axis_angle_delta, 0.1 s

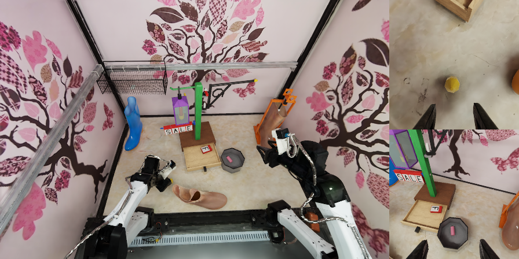R 217 -227 361, 85 35 -39, 38 -93 0, 54. L 197 221 72, 32 -33 -89, -71 -70 0, 45. Camera -137 84 911, 64 -3 -77, -4 -100 0

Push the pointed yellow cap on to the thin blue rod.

right position: 0.0 0.0 0.0; gripper: 5.4
left position: 0.3 -0.2 0.0; rotation: -0.02 -0.36 -0.93 3.0; gripper: 4.4
